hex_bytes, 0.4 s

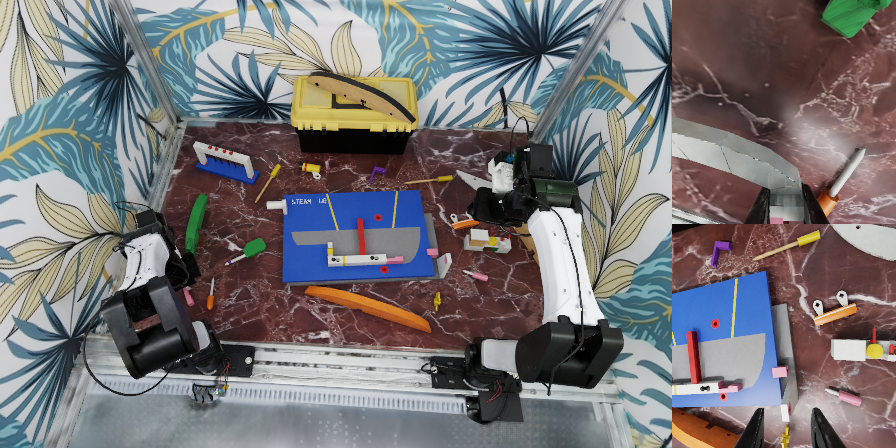R 315 754 466, -19 88 44, 97 24 -7, 29. L -360 933 360, -1 100 2, 89 0 46, 20. Camera 979, 1 87 50, 100 -1 0

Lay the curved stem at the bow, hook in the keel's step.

800800800800800800B1B603AD172480180DDE0FFF
